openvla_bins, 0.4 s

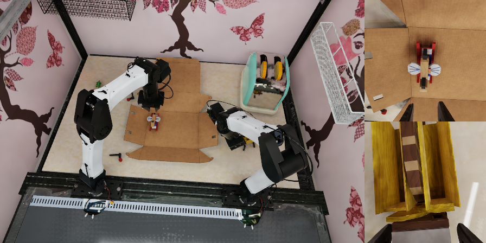R 243 73 957, 46 28 84, 30 85 -44, 71. L -129 -53 939, -4 52 86, 100 7 0, 27. Camera 915, 2 -50 -87

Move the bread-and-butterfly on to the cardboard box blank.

116 120 103 128 128 128 200 128 128 128 128 128 128 74
